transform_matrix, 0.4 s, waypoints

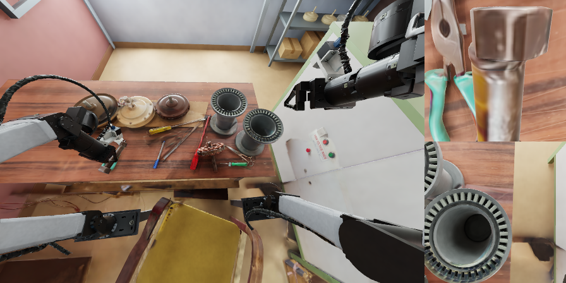R 279 -353 316, 46 1 -89, 0 -100 -2, 93. L 242 326 52, -8 1 -100, -33 -94 2, 23. Camera 53 -57 588, 41 -8 -91, -9 -99 5
right matrix: 0.886 0.002 0.464 0.279 -0.005 -1.000 0.014 -0.353 0.464 -0.015 -0.886 0.316; gripper: 0.093
left matrix: 0.939 -0.334 -0.077 0.242 -0.335 -0.942 0.005 0.326 -0.074 0.021 -0.997 0.052; gripper: 0.023

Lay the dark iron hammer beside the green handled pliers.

left matrix: 0.946 -0.325 0.010 0.251 -0.325 -0.946 -0.002 0.248 0.010 -0.002 -1.000 0.025; gripper: 0.000
